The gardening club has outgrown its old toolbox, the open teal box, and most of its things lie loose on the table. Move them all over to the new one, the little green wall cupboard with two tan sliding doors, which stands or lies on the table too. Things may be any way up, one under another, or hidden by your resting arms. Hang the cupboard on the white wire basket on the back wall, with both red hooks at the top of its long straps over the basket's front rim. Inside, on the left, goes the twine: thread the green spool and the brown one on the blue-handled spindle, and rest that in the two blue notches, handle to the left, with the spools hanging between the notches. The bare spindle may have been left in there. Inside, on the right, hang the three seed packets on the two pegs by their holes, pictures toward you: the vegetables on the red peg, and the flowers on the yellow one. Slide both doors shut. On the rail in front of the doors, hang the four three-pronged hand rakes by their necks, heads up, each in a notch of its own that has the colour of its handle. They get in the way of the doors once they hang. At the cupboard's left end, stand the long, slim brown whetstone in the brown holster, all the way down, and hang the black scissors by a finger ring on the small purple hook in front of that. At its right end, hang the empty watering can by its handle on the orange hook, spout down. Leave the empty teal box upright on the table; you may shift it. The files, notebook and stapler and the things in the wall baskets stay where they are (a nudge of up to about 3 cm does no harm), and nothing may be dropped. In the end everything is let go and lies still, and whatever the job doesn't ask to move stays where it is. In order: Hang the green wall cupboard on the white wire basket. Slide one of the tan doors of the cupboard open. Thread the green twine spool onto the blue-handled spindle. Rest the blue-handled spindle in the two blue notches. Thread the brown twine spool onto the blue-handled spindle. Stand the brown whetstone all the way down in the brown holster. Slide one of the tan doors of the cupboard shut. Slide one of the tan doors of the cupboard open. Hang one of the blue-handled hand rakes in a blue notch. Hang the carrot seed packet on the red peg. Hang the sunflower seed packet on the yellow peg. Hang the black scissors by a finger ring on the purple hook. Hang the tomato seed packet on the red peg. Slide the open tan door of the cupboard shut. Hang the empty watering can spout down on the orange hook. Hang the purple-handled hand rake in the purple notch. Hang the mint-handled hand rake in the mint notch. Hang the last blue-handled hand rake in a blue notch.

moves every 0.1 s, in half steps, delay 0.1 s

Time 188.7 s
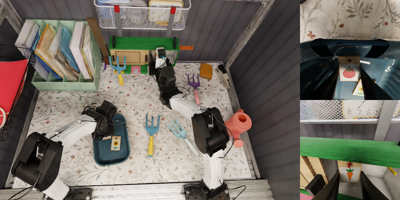C562 R514663404481499598598499519043 L453721321499600509596499526052

L500506506
L498506504
L498504499
hold
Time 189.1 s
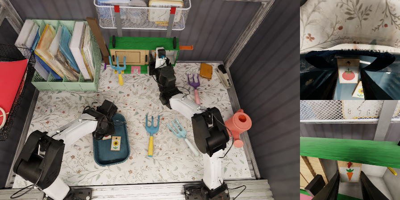C562 R514663404481499598598499519043 L453722322498600509597500526052

hold
hold
hold
hold
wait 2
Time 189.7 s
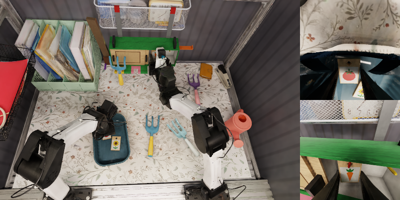C562 R514663404481499598598499519043 L453722321497600508597500525052

hold
hold
L500500500500500500460
L500500500500500500460
L500500500500500500460
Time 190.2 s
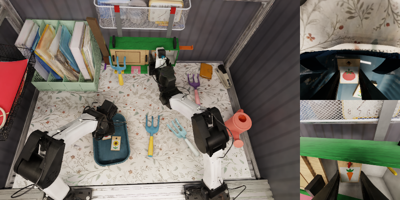C562 R514663404481499598598499519043 L453722321497600508597501525043

L500500500500500500460
L500500500500500500460
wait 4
R501500498500500500514 L500474500
R501500498500500500509 L500450500
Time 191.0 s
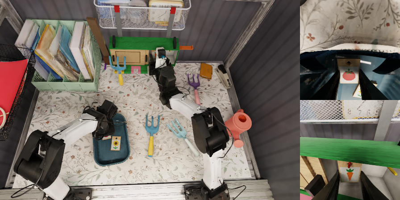C562 R514663404480499598598499520043 L453722321497600508597501525043

R499500497500500500508 L502426501
R497500497 L500412500
R495500487 L510402487503502499490
R496500479 L519402475501504498490
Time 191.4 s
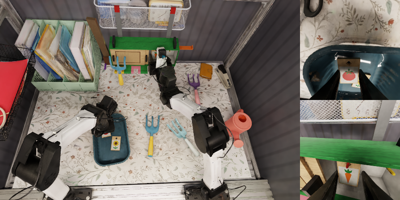C562 R515663404481499598598499519051 L454714323497600508597501525043

R498502478 L519426471
R500492463 L535444458498506499490
R503488451 L548458448498506499490
R505490437 L562460444500508500490
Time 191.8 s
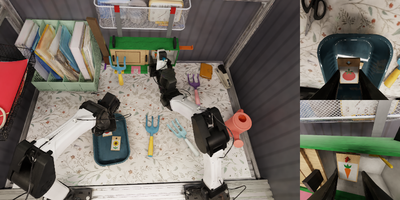C562 R516665402481498598598500519051 L458704319497600507598501521043

R501488451 L547462461
R501494451 L544460466504500495490
R504502448 L548460462504502495490
R508504438 L560456454504504495490
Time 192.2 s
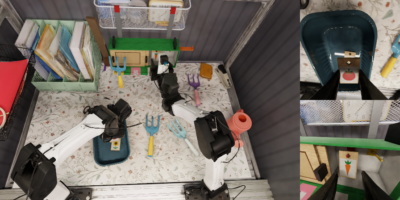C562 R516665396480498598598500520051 L468701313497600506599502514043

R505476452 L550462462504504495490
R502466468505502504500 L548464464504502495490
R501458481507502505500 L548466462503500497490
R501460483507502505500 L560462454503504497490
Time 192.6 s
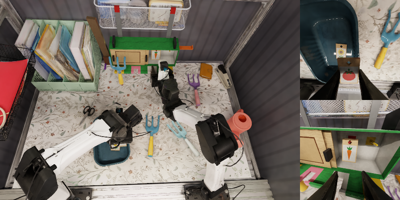C562 R517669391480502598598498520051 L477697306499600507600501509043

R499460482507500505500 L548470462
R499460482507500505500 L544480462500502500490
R497462486507500505500 L544490458497502503490
R499474493505500504500 L556488450497504503490
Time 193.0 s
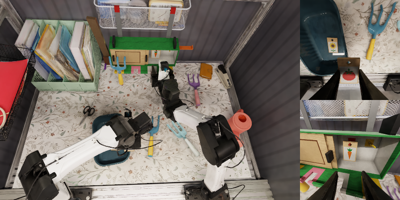C562 R517666389480501598598499520051 L486692300501600509600499503043

R499494497 L546490458
R500506500 L538502455499502502490
R500508500 L533518447499502502490
R499508502 L541528437499504502490
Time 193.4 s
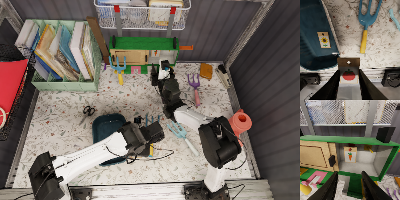C562 R517663388481498598598500519051 L495691294501600508600499498043

R499506502 L535546432499506502490
R499506502 L521564439500502500490
R499506502 L509578447500500500490
R499504502 L507556468
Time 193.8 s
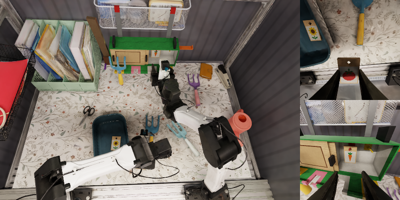C562 R517663388481498598598500519051 L499698282499600507600502492043

R499506502 L513554469502498494490
R499504502 L513558469503498493490
R499504502 L505568461
R499504502 L506558466502500496490
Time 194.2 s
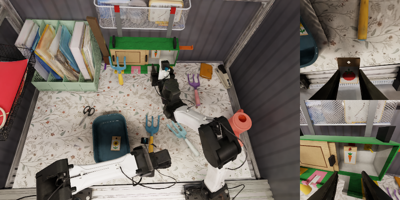C562 R517663388481498598598500519051 L500706277499600507600501491043

R499504502 L510550480
R499504502 L510544491502496494490
R499504502 L505542493
R499504502 L502538494
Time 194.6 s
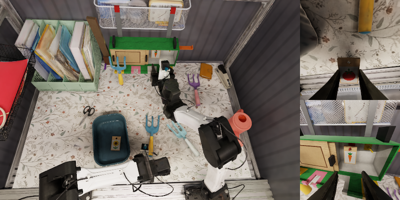C562 R517663388481498598598500519051 L500714273500600507599501490043

R499504502 L500532494
R499504502 L500528494
R499504502 L498522495
R499504502 L498522495
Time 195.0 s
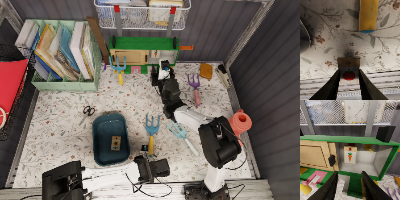C562 R517663388481498598598500519051 L501718272501600508600500490043

R499504502 L495524496
L493526495
L493522495
L495516496
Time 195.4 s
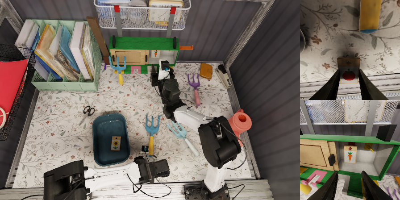C562 R517664388481499598598500519051 L501720272501600508600500491043

L495512496
L493510495
L493510495
L493508495
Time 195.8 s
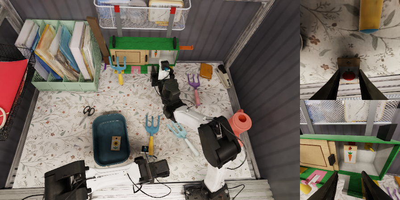C562 R517664389481499598598500519051 L501721272501600508600499491043

L496504498
hold
hold
hold
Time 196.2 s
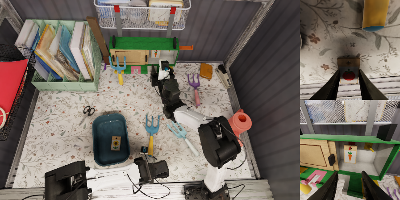C562 R517664389481499598598500519051 L501722272501600508600500491043

hold
R500498500500500500507 L498500499500502500522
R500498500500500500507 L498500499500502500522
L500498500500502500521
hold
L501470498
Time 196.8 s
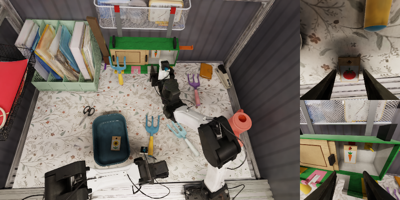C562 R517664389481499598598500519058 L500722272500600508600500492064

L502444496
L503416497
L505390498
L503402499
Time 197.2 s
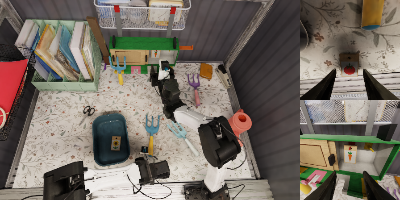C562 R517664389481499598598500519058 L501718271500600508600501491064

L483410510
L465418522
L456410534501502503500
L465418531
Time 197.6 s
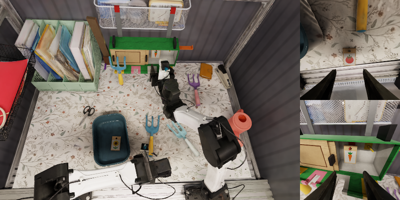C562 R517664389481499598598500519058 L500706272501600508600500491064

R489486480489502500500 L465416533503506499500
R478474460481502499500 L460418533503508499500
R466456442474502500500 L455412540503508499500
R474444448481502503500 L463424532503506499500
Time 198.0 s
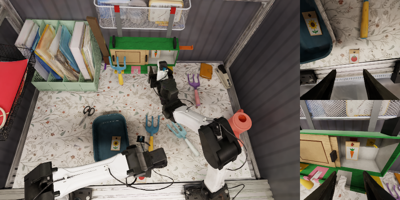C562 R514666386480507598598499520058 L495696278500600509599500490064

R481450447480506502500 L457432536504508500500
R487478447472508499500 L447442543504510500500
R480500438464508498500 L436442556504510500500
R485500448473506497500 L451446545505510498500
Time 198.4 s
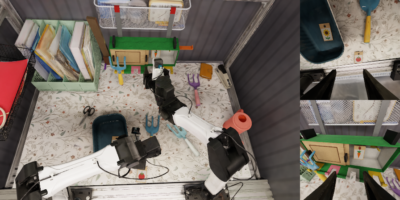C562 R509658380480514597598502520058 L490690283500600510599501488064

R488504445472508499500 L454456544506512496500
R492514442470508498500 L450466548506514496500
R484518435468508500500 L441472558506516496500
R488508445477506499500 L450476546506512496500
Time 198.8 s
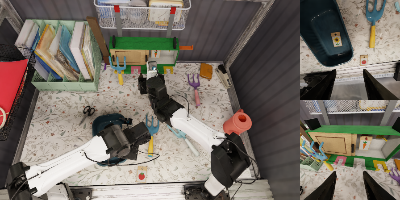C562 R503661371481531593598504519058 L481685293500599511599502486064

R491508444477508499500 L452484543505516498500
R492510442474510500500 L452486547505516498500
R484512435471510501500 L443488559506516496500
R488508445478508502500 L456486549507512494500
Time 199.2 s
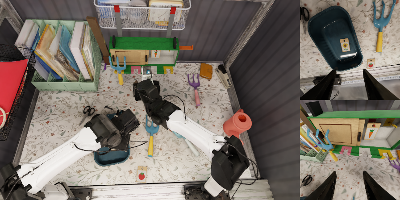C562 R498665363481544588598506518058 L471684302498599512598504483064

R491518444475508498500 L461484547508516492500
R492530442472508495500 L461484551509516493500
R483532437469508496500 L453484561510516491500
R487532449474508494500 L462484549510514491500
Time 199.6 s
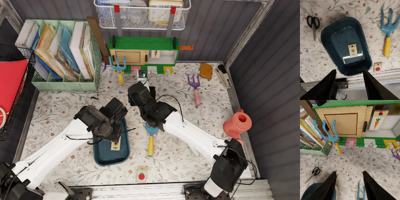C562 R494665355481554582598510516058 L463684310498599514598505480064

R489546448471508492500 L466484551508516490500
R491554444469508491500 L464484554508518490500
R483552437466508492500 L458486565510518491500
R486542446473506493500 L467484558509514493500
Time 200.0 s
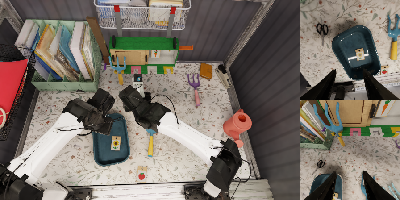C562 R490669348483564575599511513058 L454684317499599515597504477064

R484542444470504494500 L474486563509516493500
R484546439466504492500 L472488568510516491500
R477550430464504494500 L461490577512516492500
R482544438471502492500 L469488565512512492500
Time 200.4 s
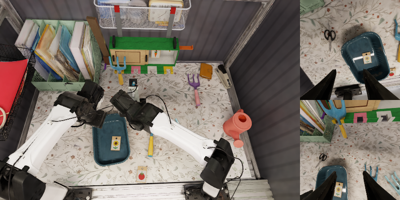C562 R485673340484573566599512510058 L446685325500599516596505474064

R486548436469502491500 L473498565512514492500
R486548436466504492500 L472508568514516493500
R479548431464504494500 L464518576514516493500
R486542440469502491500 L472512566514512493500
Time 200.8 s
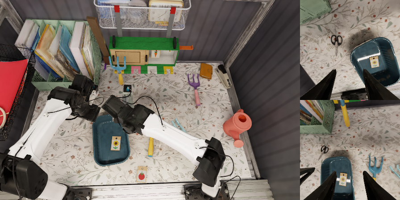C562 R480677332485582555599513508058 L438688333500599517595505470064

R488550436469502491500 L478522562514512493500
R486556434467502491500 L482532560514512493500
R481564427464502492500 L476550564514512493500
R487554438469502491500 L479544550509510493500
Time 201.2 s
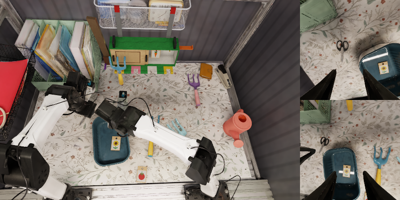C562 R475683325486589544599514505058 L432693340501598520594506467064

R490560442471502492500 L482548549509510493500
R489564443471502492500 L485550552512510492500
R485570442473502493500 L480558552514508493500
R487564447475502492500 L483552545511508494500
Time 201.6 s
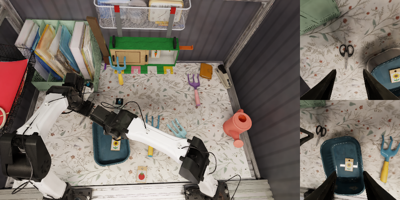C562 R472689318486593533599514503058 L428701344501598520594506465064

R491558453479500493500 L495526537511506494500
R496552462482502492500 L506502533512506492500
R498548464483500493500 L508492527512504492500
R499548467486500492500 L507492520509504493500
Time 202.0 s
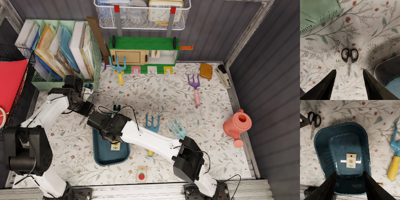C562 R468697312487596523599513501058 L425709348501598521593507464064

R500544470488500493500 L506492518508504492500
R502538475490500494500 L506494516508504492500
R506538476490500494500 L505494513507502494500
R507540477490500492500 L504494510504500495500
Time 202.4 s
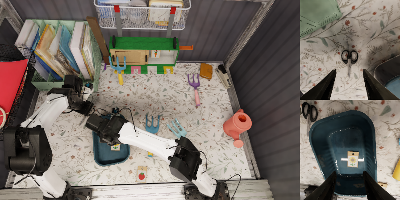C562 R466700310486597519599514500058 L426708349503597523593506463064

R508542475489498491500 L502496505
R509544473489498489500
R513540475491498490500 L498498504
R513532479494498489500
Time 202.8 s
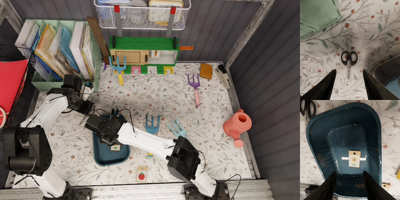C562 R465703309486598517599515499058 L426708350505597524593504463064

R516528483494498489500
R517526485494500489500
R517524485496500490500
R517522485496500490500
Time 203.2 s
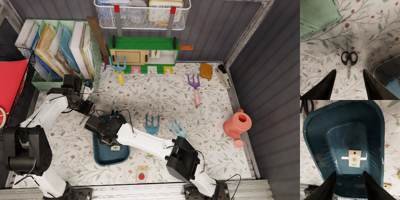C562 R465704308486598516599514499058 L426708350505597524593504463064

R517520485495498491500
R514518488497498492500
R511514494496500494500
R505506498
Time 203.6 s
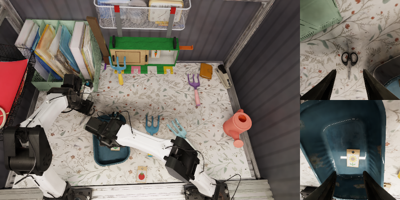C562 R466706307489598515599512499058 L426708350505597524593504463064

hold
hold
R500496500
R499496502
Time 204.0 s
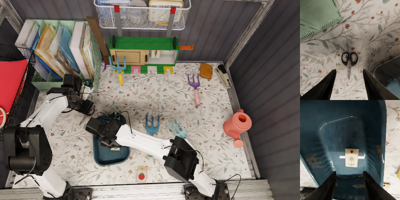C562 R467707306490599514599510499058 L426708350505597524593504463064

R499496502
R499496502
R499496502
R499496502
R499496502
R499496502
R499496502
R499496502
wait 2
R499496502
R500520504500500496500 L500524500493504501519
R501540507499502493500 L500544504489506500519
R502554510498502490500 L500556504487506501510
R502560512496502490500 L502552501487506501500
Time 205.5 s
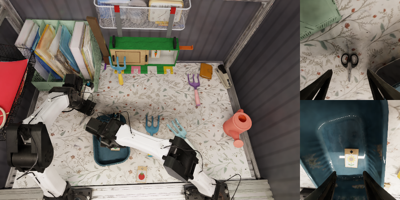C562 R467709306492599513600509499058 L426712351505598521592503462083

R497550512498502490500 L503538503491506501500
R495536513 L506524507496506500500
R495524511 L505520504496506500500
R499522508500502496500 L506518502
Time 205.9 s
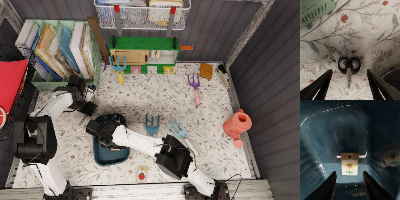C562 R467716306496599511600504499058 L426718351505599515592501460083

R498526510 L506518502496504500500
R499530508 L506520500
R503532508498500495500 L506520500496504500500
R501526509 L506518500
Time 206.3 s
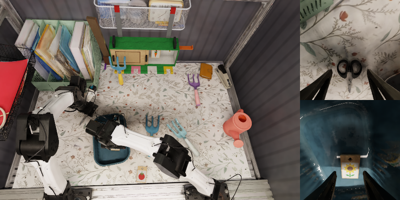C562 R467718307498599510600503498058 L426721352505599513592501460083

R501522509 L506512502
R498516506 L506506500
R496510505 L506502500
R496510505 L504502502
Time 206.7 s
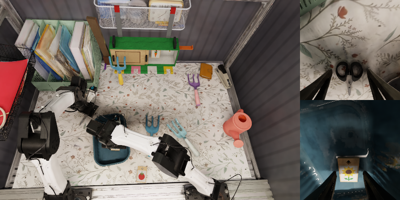C562 R468720307499600510600501498058 L426723352505599512592500460083

R495510507 L504502502
R496508505 L504502502
R498506504 L504502502
hold
hold
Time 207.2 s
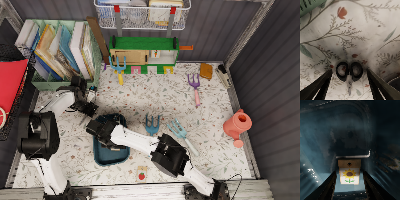C562 R467721307499600510600501498058 L426723352505599512591500459083

hold
hold
hold
R501500498501500498460 L503500499497500501460
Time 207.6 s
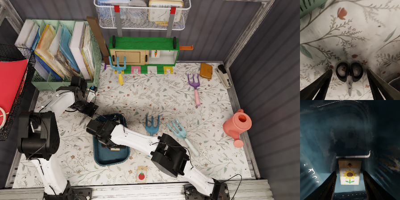C562 R467721308499600510600502498058 L426723352505599512591500459083

R501500498501500498460 L503500499499500502460
R500500500501502498460 L501500498499500502460
R502500501501502498460 L500500496498498499460
R502500501501502498460 L500500496498498499460
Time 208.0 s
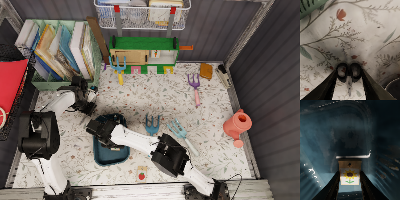C562 R467721308499600510600502498042 L427723352505599512591501459057

L500500496498498499460
L500500496
L500500496
L500500496
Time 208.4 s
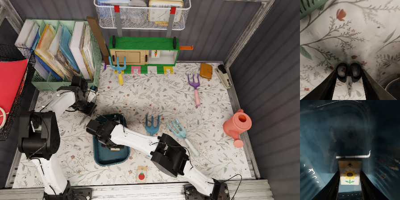C562 R467721308499600510600501498042 L427723352505599512591501459057

L500500496
hold
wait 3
R501474503
R502448501
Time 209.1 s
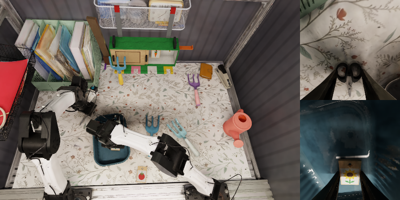C562 R467721308500600510600501497042 L427723352505599512591501459057

R502426501
R503414497
R518404503505500498490
R530394510510500498490
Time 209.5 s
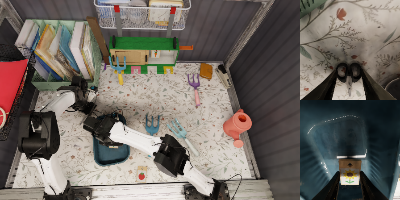C562 R466712309499599511600502497042 L427723352505599512591501459057

R555390534524500495490
R571376553540500497490
R580368572552500500490
R585376581558498500490
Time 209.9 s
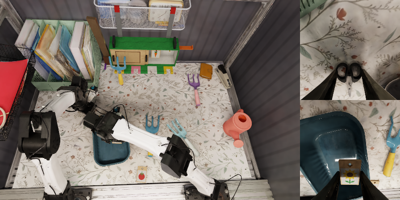C562 R473701313503598521600497496042 L427723352505599512591501459057

R574400583558498500490
R564424581556496500490
R546442567549496501490
R541442567549496503490
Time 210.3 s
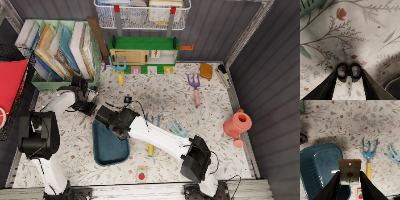C562 R486689324507590543600495495042 L427723352505599512591501459057

R544436570552496504490
R538436564547496507490
R541430567552498506490
R542426572553498507490
